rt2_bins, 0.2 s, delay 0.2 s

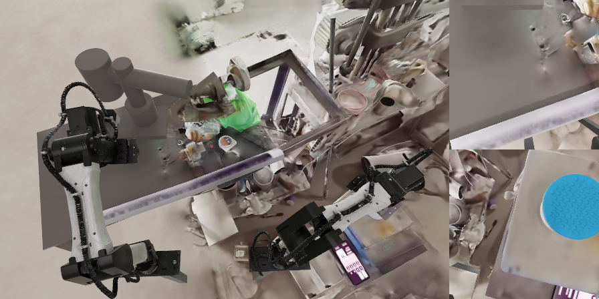R 157 -516 164, 27 -34 -90, -79 -61 -1, 94. L 274 262 302, 48 -2 -88, -1 -100 2, 94. Camera -117 -37 967, 50 -1 -86, -4 -100 -1

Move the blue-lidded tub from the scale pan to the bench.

0 125 122 125 128 128 122 0 128 128 128 128 128 128 0
